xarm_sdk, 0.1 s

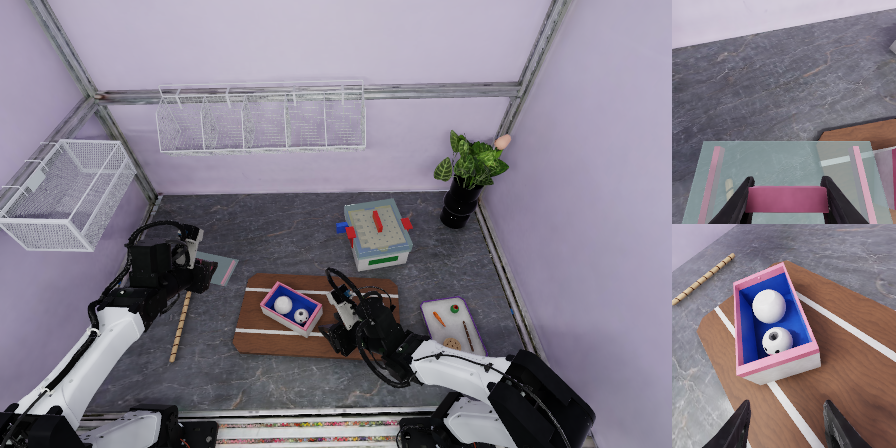R 230 -48 80, 48 69 -53, 70 -67 -25, 52. L 349 256 171, 75 -19 -63, -26 -97 -1, 46. Camera -118 -63 881, 64 -1 -77, -2 -100 -1
right.set_servo_cartesian([230.1, -48.4, 80.1, -155.2, -54.0, 25.3])
right.set_gripper_position(481)
left.set_servo_cartesian([348.6, 256.0, 171.2, -178.7, -50.9, -15.9])
left.set_gripper_position(427)

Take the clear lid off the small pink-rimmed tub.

right.set_servo_cartesian([229.4, -28.8, 109.9, -143.9, -45.3, 12.5])
right.set_gripper_position(478)
left.set_servo_cartesian([348.7, 254.0, 168.1, -178.8, -50.5, -16.9])
left.set_gripper_position(7)
